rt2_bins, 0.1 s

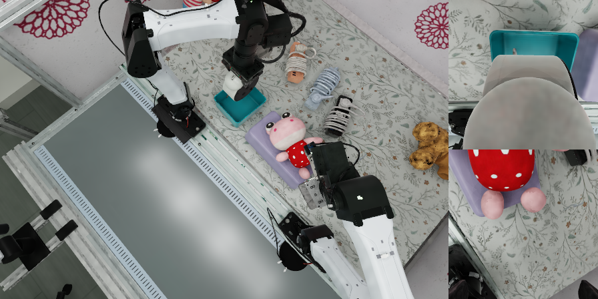R 120 -192 193, 35 -4 -94, 88 -31 35, 91. L 177 194 181, -4 1 -100, -3 -100 0, 58. Camera -134 -61 863, 17 18 -97, 72 -69 0

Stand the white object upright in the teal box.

0 128 128 128 128 128 128 0 127 126 128 128 128 127 207
